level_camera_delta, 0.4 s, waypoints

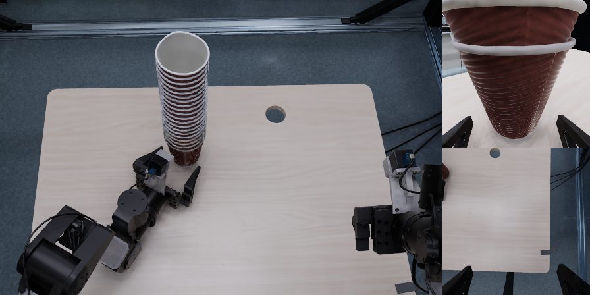R 302 805 295, -5 87 49, 100 1 9, 95. L -48 1061 516, 48 8 87, 88 0 -48, 94. Camera 1091, 4 89 46, 100 -4 0

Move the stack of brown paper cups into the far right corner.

R372590573551474519500 L448410405486500507501
